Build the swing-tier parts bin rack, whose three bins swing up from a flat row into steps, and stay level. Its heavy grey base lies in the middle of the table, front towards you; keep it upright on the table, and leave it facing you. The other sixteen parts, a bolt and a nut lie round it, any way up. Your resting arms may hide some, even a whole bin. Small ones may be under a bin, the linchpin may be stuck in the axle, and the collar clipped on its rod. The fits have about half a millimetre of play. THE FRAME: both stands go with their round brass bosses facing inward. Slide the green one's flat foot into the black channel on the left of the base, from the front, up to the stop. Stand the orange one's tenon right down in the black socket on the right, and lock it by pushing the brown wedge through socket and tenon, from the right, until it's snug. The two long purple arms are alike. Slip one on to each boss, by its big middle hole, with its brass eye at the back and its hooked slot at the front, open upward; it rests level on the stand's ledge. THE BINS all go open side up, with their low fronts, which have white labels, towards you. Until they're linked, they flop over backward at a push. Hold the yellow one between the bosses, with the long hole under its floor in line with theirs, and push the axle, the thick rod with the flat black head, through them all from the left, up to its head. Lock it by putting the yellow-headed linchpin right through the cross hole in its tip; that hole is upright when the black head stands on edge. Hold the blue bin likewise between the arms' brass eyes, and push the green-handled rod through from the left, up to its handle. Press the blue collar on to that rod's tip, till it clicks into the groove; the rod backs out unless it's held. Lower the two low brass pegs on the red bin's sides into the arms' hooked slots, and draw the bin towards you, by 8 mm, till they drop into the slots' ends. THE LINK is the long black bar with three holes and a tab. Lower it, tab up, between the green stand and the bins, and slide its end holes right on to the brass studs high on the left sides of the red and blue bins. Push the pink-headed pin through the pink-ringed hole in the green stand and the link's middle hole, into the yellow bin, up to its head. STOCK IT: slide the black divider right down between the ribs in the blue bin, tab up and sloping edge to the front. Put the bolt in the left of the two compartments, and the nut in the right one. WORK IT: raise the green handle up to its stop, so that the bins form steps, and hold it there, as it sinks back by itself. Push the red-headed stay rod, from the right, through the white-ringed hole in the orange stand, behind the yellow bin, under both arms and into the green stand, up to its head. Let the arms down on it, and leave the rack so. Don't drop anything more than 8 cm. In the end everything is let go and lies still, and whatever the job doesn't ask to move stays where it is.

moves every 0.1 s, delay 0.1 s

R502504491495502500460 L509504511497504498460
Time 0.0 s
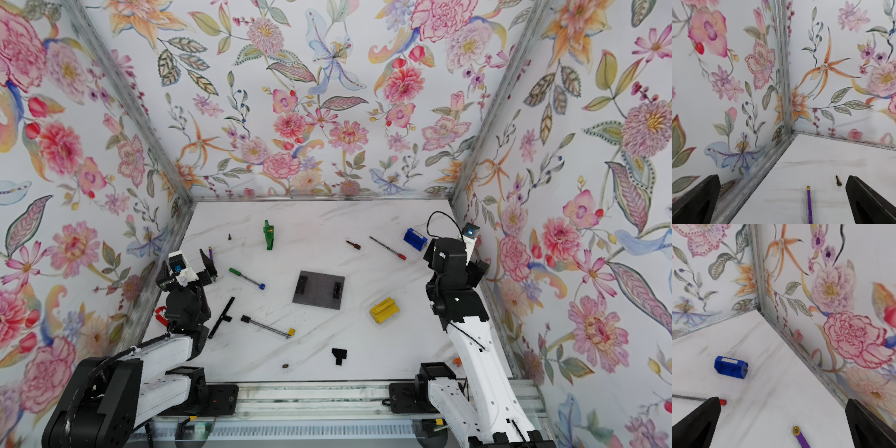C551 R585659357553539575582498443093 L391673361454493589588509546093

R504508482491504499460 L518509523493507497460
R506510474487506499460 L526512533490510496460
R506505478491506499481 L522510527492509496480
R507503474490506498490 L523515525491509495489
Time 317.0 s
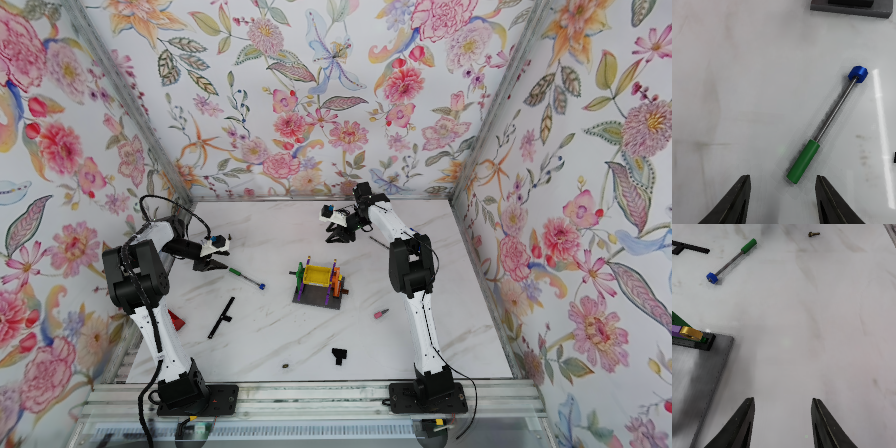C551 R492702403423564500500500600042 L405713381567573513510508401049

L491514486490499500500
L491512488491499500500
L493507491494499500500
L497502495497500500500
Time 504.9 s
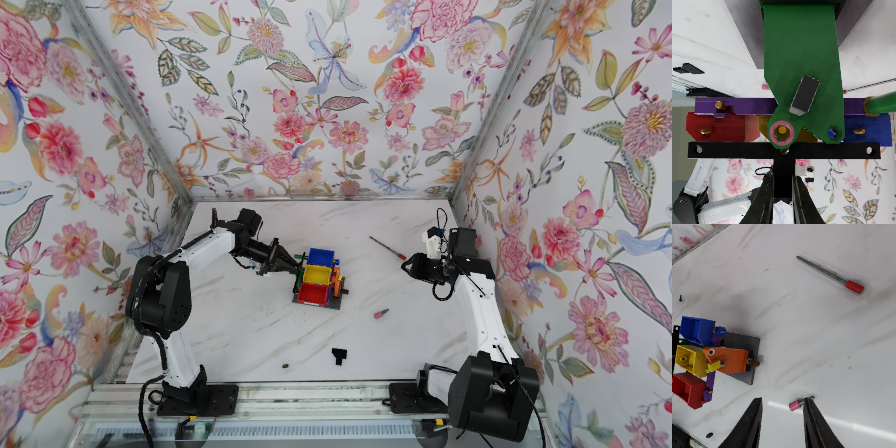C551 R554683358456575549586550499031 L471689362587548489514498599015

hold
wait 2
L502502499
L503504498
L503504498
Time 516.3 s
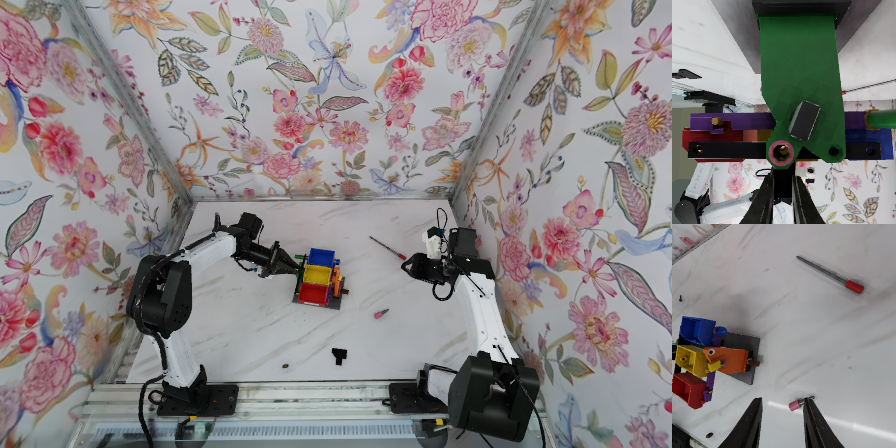C551 R554683358456575549586550499031 L471692362588547489514496599015

L508501497
L509501496
L510501496
L511501495
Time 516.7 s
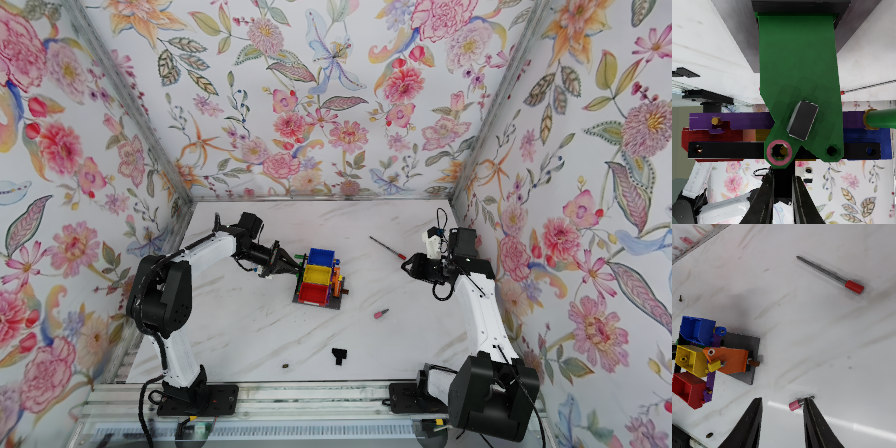C551 R554683358456575549586550499031 L472692362588547490513497599015

L511502495
L510502494
L508503495
L507503495
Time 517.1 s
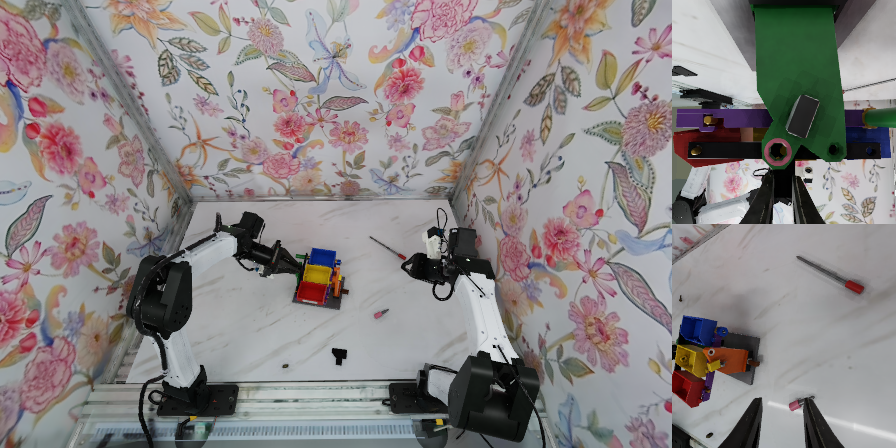C551 R554683358456575549586550499031 L473691362588547490513497599015

L506503494
L506503494
L506503494
L507503494
L506503495
L506503495
L506503495
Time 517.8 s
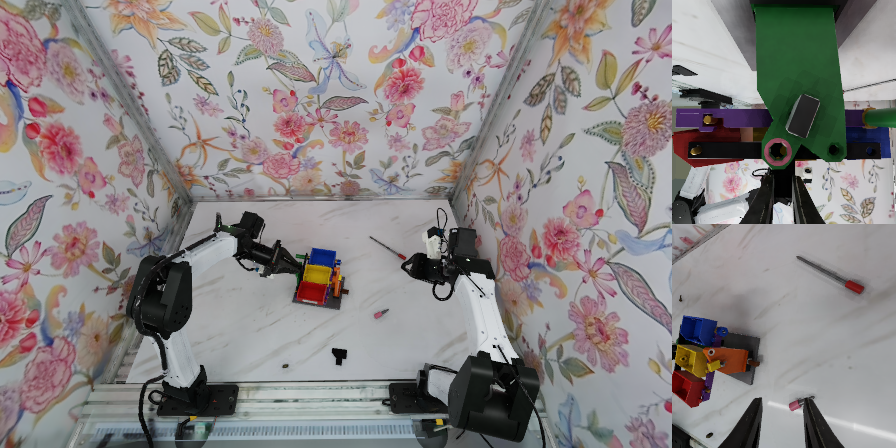C551 R554683358456575549586550499031 L473691362588547490513497599015

L506503495
L506503495
L506503495
L506503495
L506503495
L505503495
L505503494
L504503494498502500490
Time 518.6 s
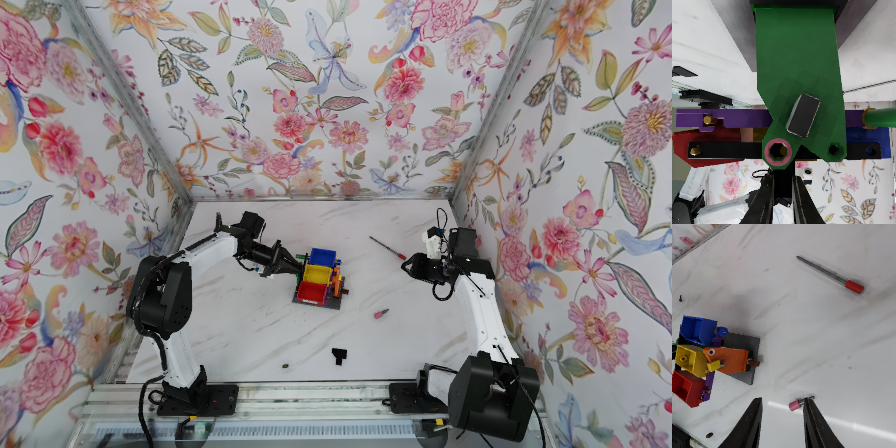C551 R554683358456575549586550499031 L473691362588547490513497599015

L500503496
L497502498498501499490
L495502500499500499490
L494502501
L491502502498500498490
L489501503498501498490
L487501504497501498490
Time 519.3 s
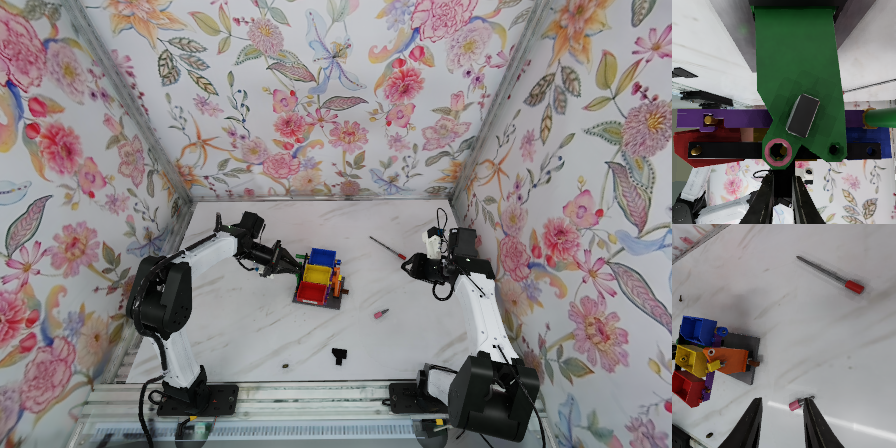C551 R554683358456575549586550499031 L473691362587548490513496599015

L490501504496501497490
L491503504495500498490
L491506503495499499490
L491506503495498499490
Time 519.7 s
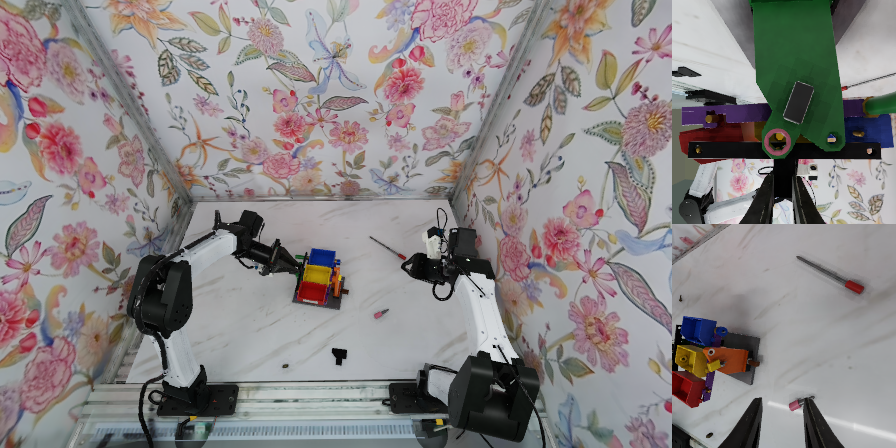C551 R554683358456575549586550499031 L472690362588546488516494599015

L491506504495498499490
L491506504495498499490
L491506504495498499490
L491506504495497499490
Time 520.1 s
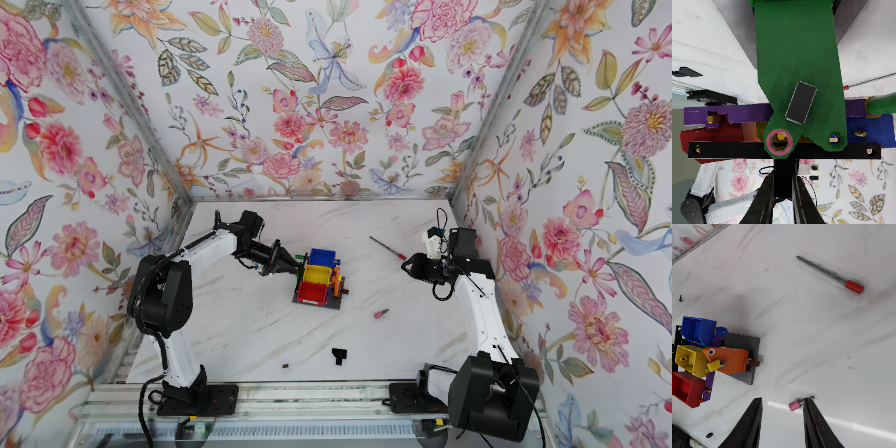C551 R554683358456575549586550499031 L472690361588546488517494598015

L491506505494497500490
L491506505495497500490
L491506505495497500490
L491506505495497500490
L491506505495497500490
L491507505495497499490
L491506505495497499490
L493506503495498500490
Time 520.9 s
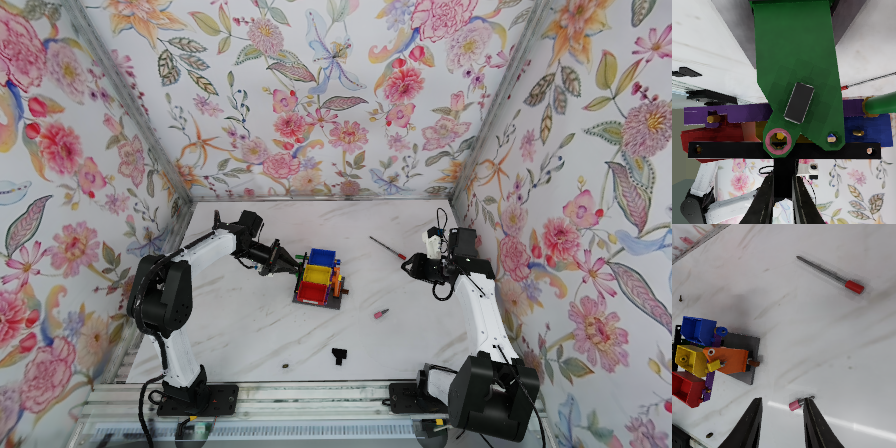C551 R554683358456575549586550499031 L471690362588546489516494599015

L495507502495499500490
L496507501495499500490
L496506502496499500490
L496505503496499500490
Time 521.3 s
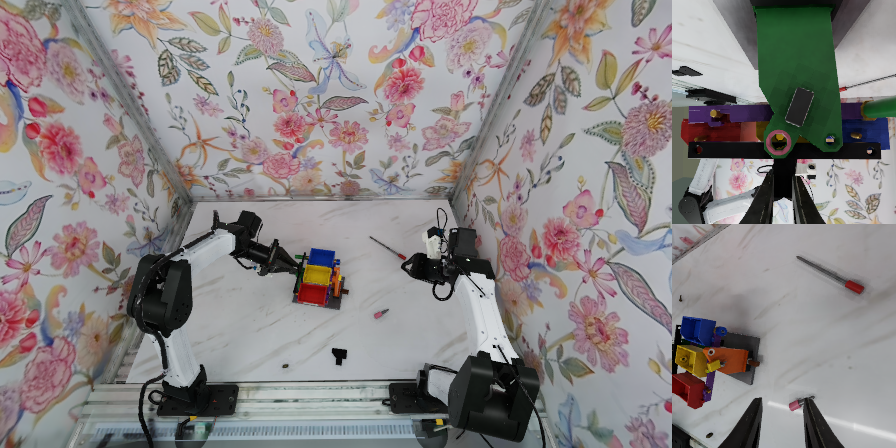C551 R554683358456575549586550499031 L471690362588546488515495599015

L496505503496499500490
L496505503496499500490
L496505503497499500490
L496506503497499500490
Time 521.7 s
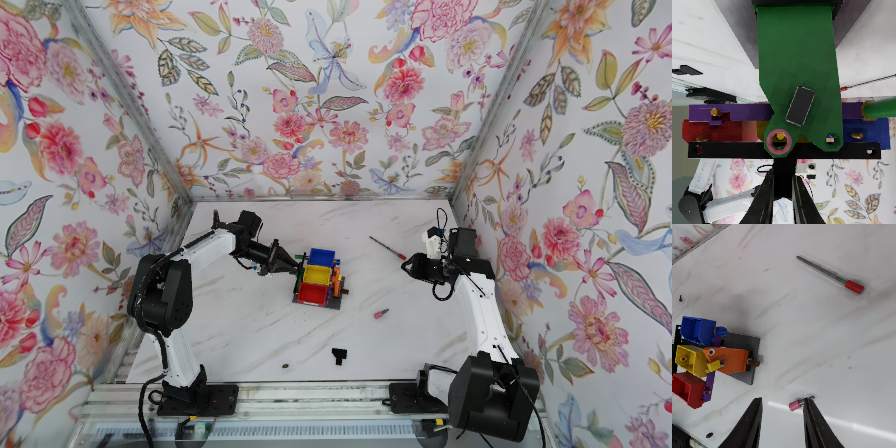C551 R554683358456575549586550499031 L471690362588545488515496599015

L496505502
L496504502
L496503502
L496503502
L498504500
L500505499
L503505497
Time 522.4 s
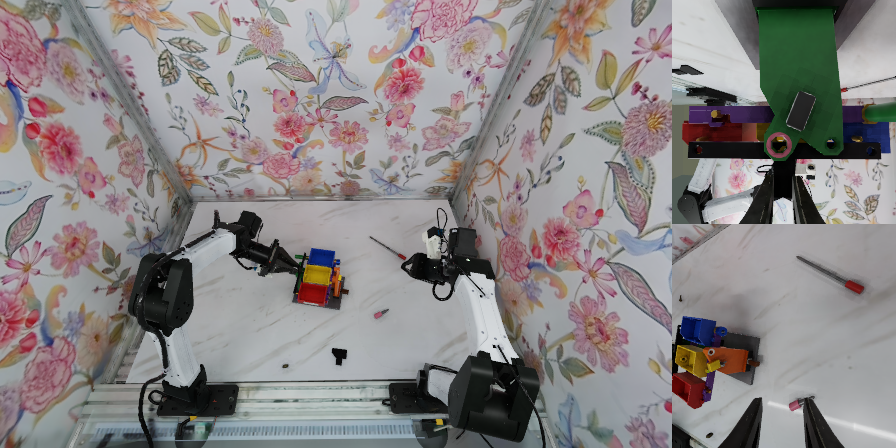C551 R554683358456575549586550499031 L471690362588545488515497599015

L505506495499500500490
L503505495
L502503496
L501501497
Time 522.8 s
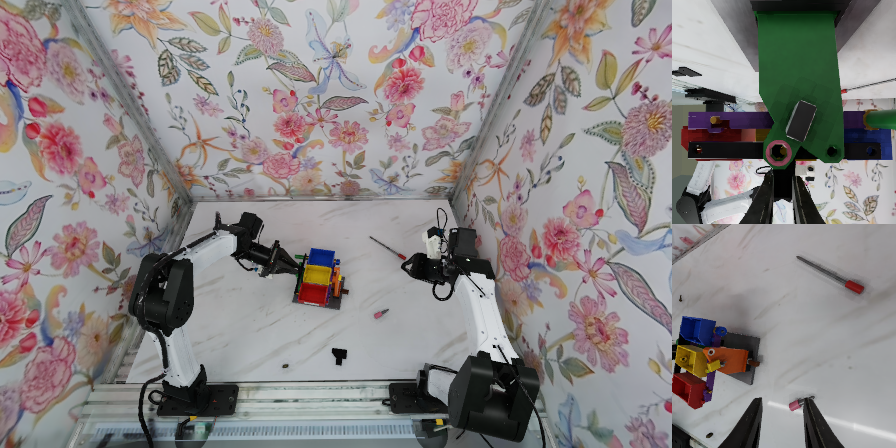C551 R554683358456575549586550499031 L471692362588545488515497599015

L501501497
L501501497
L501501497
L501501496
L501501496
L501501497
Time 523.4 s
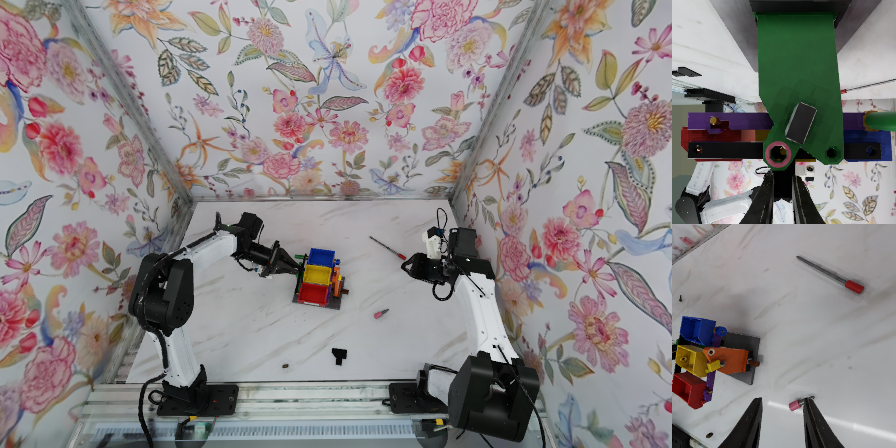C551 R554683358456575549586550499031 L471692362588545488515497599015

L501499497
L501499497
L500499497
L501499497
L501499497
L501499497
L501499497
L501499497
L500499497
L500499497
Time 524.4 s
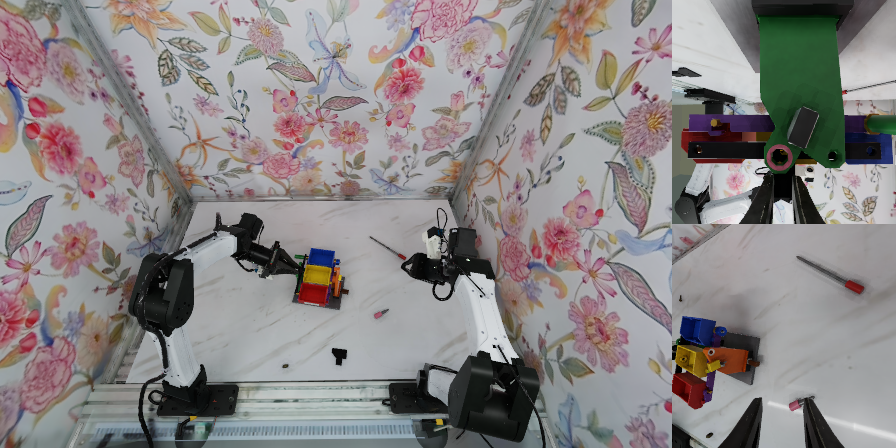C551 R554683358456575549586550499031 L471692362588545488514498599015

L501498498
L501498498
L500497499
L500497499
L500497499
L501497499
L500497499
L500498499
L500498499
L501497499
L501498499
L500498499
L500497499
L500497499
L500498499
L501498499
L501498499
L500498499
L500497499
L500498499
L500498499
L500498499
L500498499
L500498499
L501498499
L500498499
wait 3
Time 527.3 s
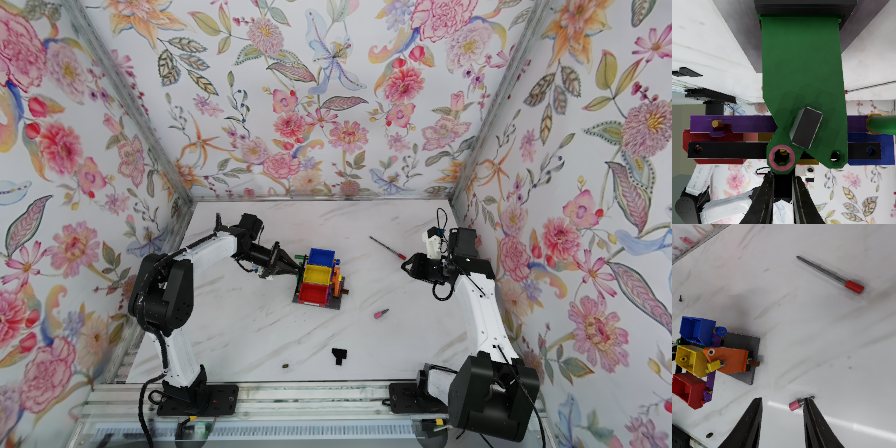C551 R554683358456575549586550500031 L472692361588545488515498599015

hold
hold
hold
L500500500
L502500500
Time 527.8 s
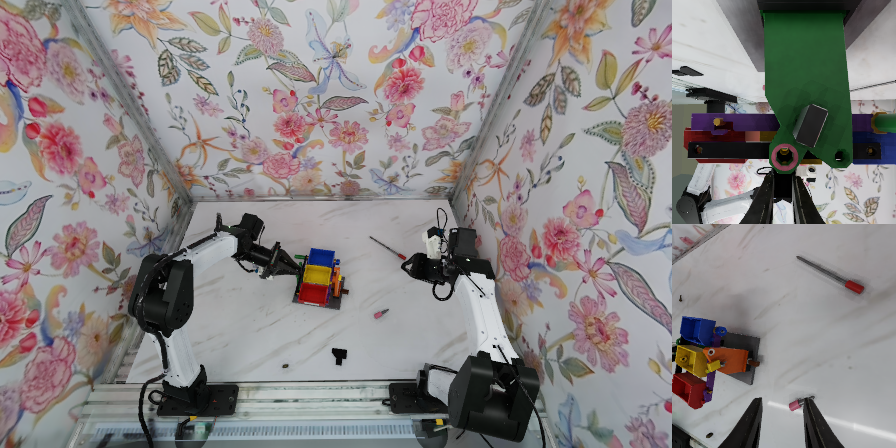C551 R554683358456575549586550499031 L472692361588545487515498599015

L503500500
L504500500500499499490
L505500500
L506500500
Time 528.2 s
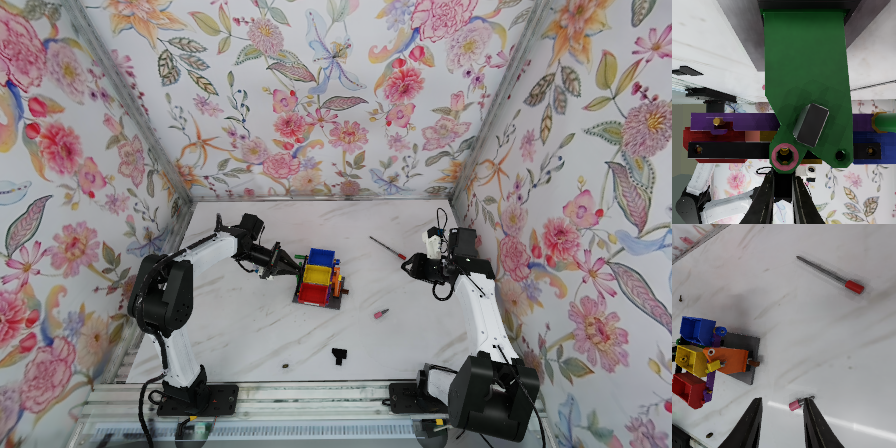C551 R554683358456575549586550499031 L472692361588545488515498599015

L506500501
L506500500
L504500500
L503500501
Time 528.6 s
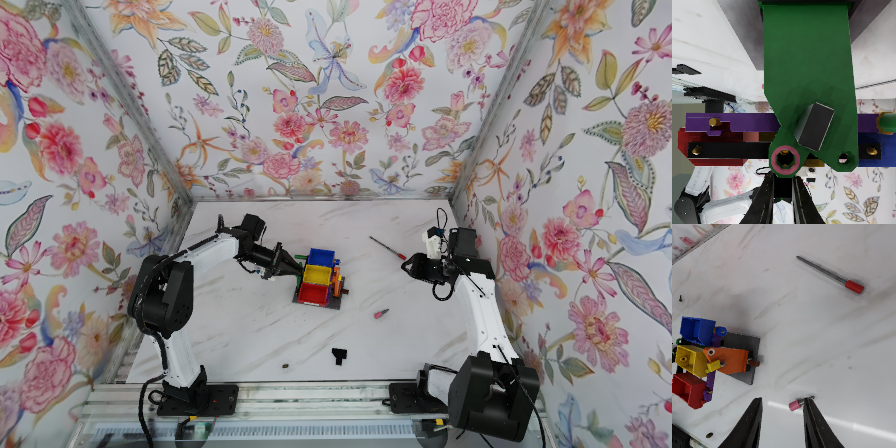C551 R554683358456575549586550499031 L474692361589545488515498599015

L502500501
L502500501
L502500501
L502500501
L502500501
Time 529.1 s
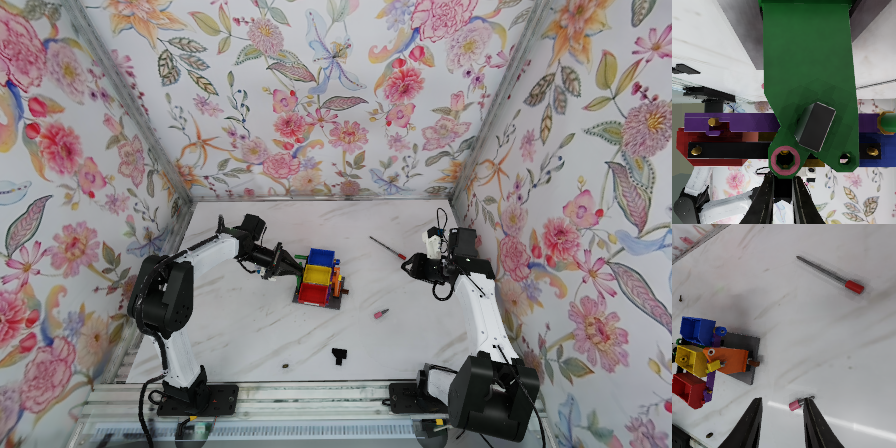C551 R554683358456575549586550499031 L474692361589545488514498599015

hold
hold
hold
hold
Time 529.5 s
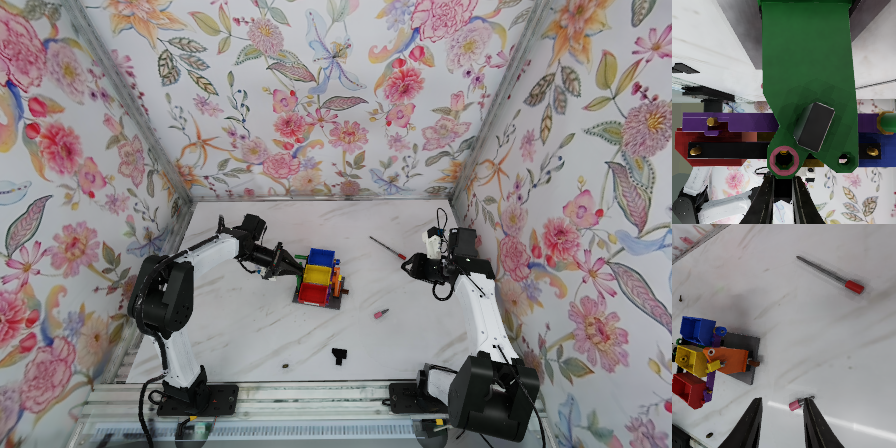C551 R554683358456575549586550499031 L474692361589545488514498599015

L500500500
L499501500
L499501500500500500514
L499500500500500500514
L499500500500500500512
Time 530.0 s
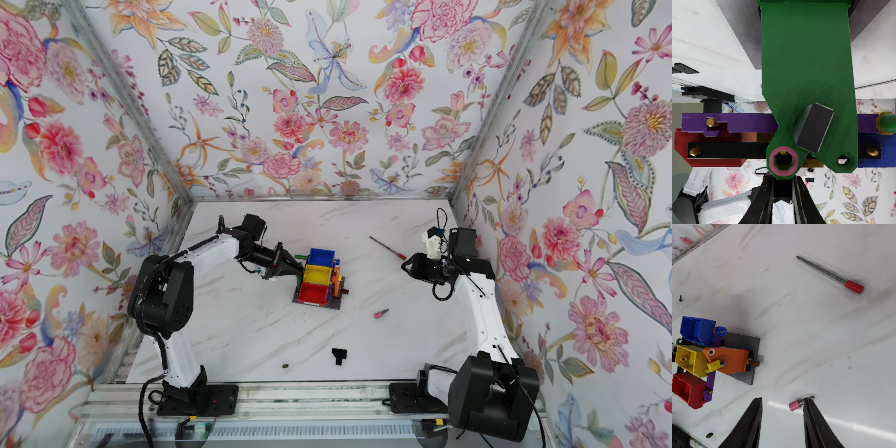C551 R554683358456575549586550499031 L474692361589544488514498599021

hold
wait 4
L494499502
L489497503
L484491504
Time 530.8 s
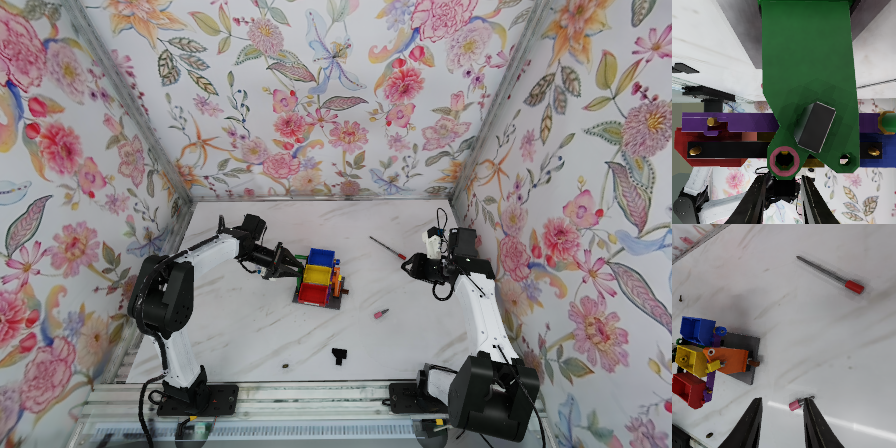C551 R554683358456575549586550499031 L474692360589544488514499599027

L480486508
L481478511503500500500
L485474510505502500500
L503476511510507501500
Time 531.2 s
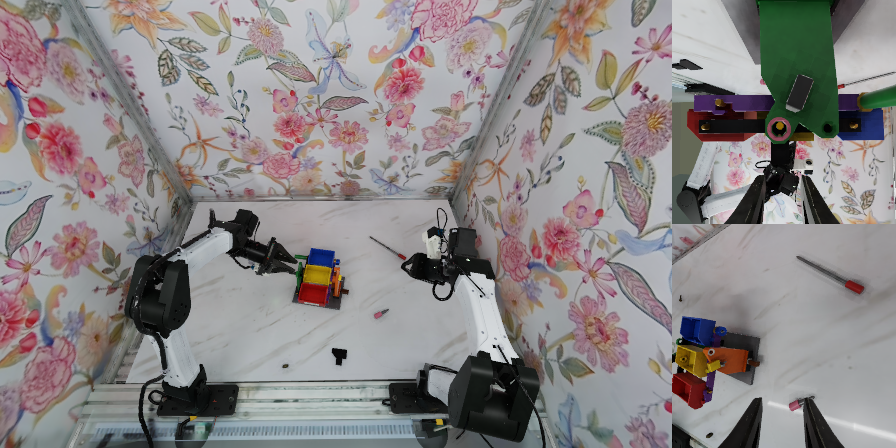C551 R554683358456575549586550499031 L469687363589545489514496599027

L519480513514510502500
L519491511511509503500
L526500512511509504514
L527504515513509506514
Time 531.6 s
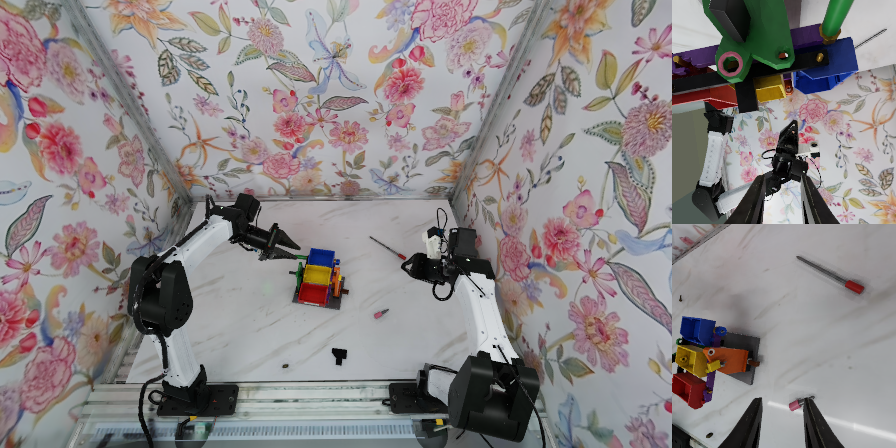C551 R554683358456575549586550499031 L473676366589544490520481596027

L522506516512507505507
L526502516514507505500
L528501517516507504500
L524503518514506504500
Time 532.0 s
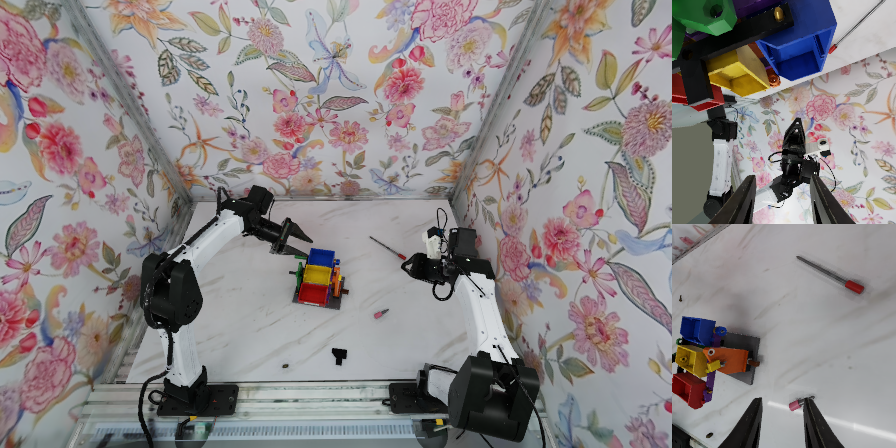C551 R554683358456575549586550499031 L482672368587547487530468590041

L529501516516506504500
L531500516517506503500
L528501516516505503500
L531499514517506502500
